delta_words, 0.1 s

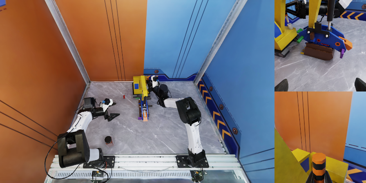R 91 679 697, -56 -9 82, 83 0 56, 14. L -151 692 425, 89 29 36, 38 0 -93, 95. Camera 874, 0 76 65, 100 0 0

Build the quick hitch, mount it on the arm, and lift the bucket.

R right 2 down 4 away 1 tipaway 0 close 14 L close 1
